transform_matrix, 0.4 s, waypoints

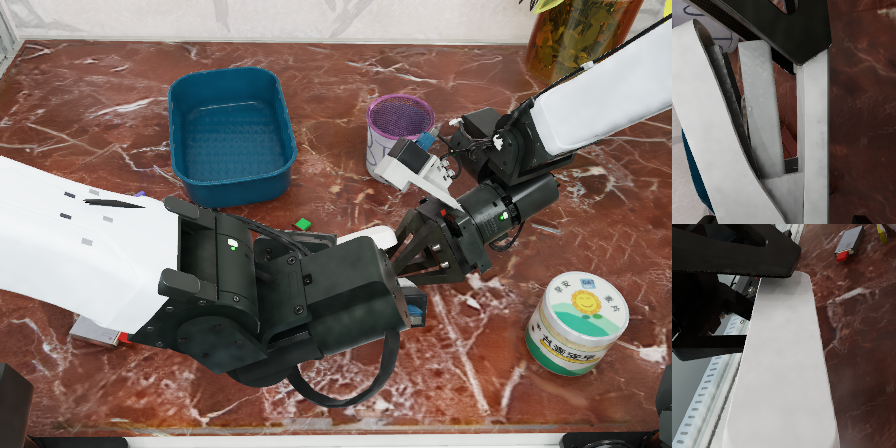R 179 -44 90, -43 86 -29, 80 20 -57, 29. L 164 38 111, 76 -16 -63, -63 5 -78, 60. Camera -164 24 571, 65 -2 -76, -1 -100 2
right matrix: 0.431 0.796 -0.425 0.179 0.474 0.202 0.857 -0.044 0.768 -0.571 -0.290 0.090; gripper: 0.029
left matrix: -0.153 -0.630 0.762 0.164 -0.986 0.048 -0.158 0.038 0.063 -0.775 -0.628 0.111; gripper: 0.060

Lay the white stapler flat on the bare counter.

right matrix: 0.434 0.792 -0.429 0.178 0.482 0.198 0.853 -0.045 0.761 -0.578 -0.296 0.089; gripper: 0.000
left matrix: -0.145 -0.622 0.769 0.164 -0.988 0.051 -0.145 0.046 0.050 -0.781 -0.622 0.112
